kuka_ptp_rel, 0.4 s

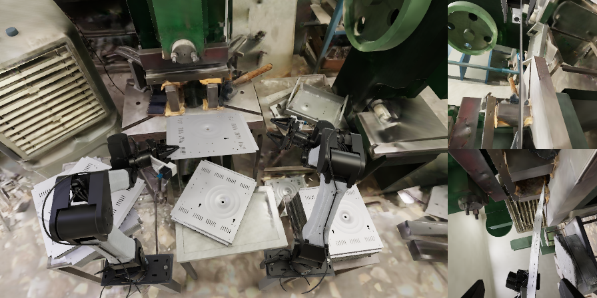R joints -16 125 54 64 -75 96, 456 -213 122, 52 85 -3, -21 10 -97, 66. L joints 7 93 34 32 65 99, 355 137 152, 47 -86 -19, -33 3 -94, 2. Camera -123 0 880, 54 -3 -84, -4 -100 1

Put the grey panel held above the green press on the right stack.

R: PTP_REL {A1 -0.01, A2 0.00, A3 -0.01, A4 0.31, A5 0.02, A6 0.23}
R: GRIP(65.0)
L: PTP_REL {A1 0.92, A2 3.24, A3 1.33, A4 0.69, A5 2.56, A6 1.98}
L: GRIP(0.0)
